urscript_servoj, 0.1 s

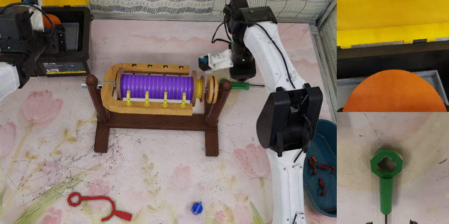R joints 9 144 138 -81 12 -80, 494 -260 60, 5 -21 -98, 100 -2 6, 30. L joints -4 113 81 2 -3 0, 572 279 150, 85 -2 -52, -3 -100 -1, 78. Camera -3 -11 843, 43 -4 -90, -1 -100 4
servoj([0.1500, 2.5099, 2.4026, -1.4213, 0.2170, -1.3966]) # right
rq_move(168) # right
servoj([-0.0676, 1.9705, 1.4056, 0.0344, -0.0467, 0.0067]) # left
rq_move(29) # left

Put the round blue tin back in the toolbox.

rq_move(167) # right
servoj([-0.0642, 1.9760, 1.3771, 0.0453, -0.0306, 0.0119]) # left
rq_move(149) # left
